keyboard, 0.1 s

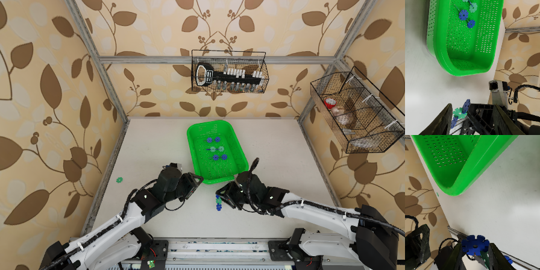R 74 760 298, -70 66 29, 56 75 -36, 31. L -19 709 332, 67 54 51, 49 -84 25, 49. Camera 882, 0 77 64, 100 0 0

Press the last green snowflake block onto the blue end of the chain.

R> f1 s2 x11 L> a14 f2 w4 i1 e2 j2
